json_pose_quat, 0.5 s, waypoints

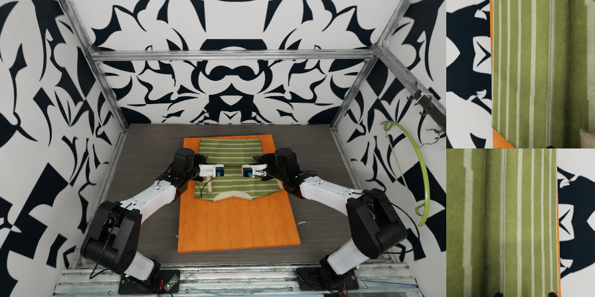R 407 -85 142, 71 49 -50, 58 1 82, 31. L 404 120 151, 74 -42 -52, -57 1 -82, 31. Camera -125 68 897, 62 -2 -78, -2 -100 1
{"right": {"position": [0.407, -0.085, 0.142], "rotation": [0.156, 0.521, 0.693, 0.473], "gripper": 0.031}, "left": {"position": [0.404, 0.120, 0.151], "rotation": [0.187, -0.538, 0.686, -0.452], "gripper": 0.031}}

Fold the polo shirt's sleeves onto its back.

{"right": {"position": [0.392, -0.103, 0.161], "rotation": [0.153, 0.582, 0.648, 0.466], "gripper": 0.032}, "left": {"position": [0.392, 0.124, 0.197], "rotation": [0.096, -0.580, 0.703, -0.400], "gripper": 0.032}}
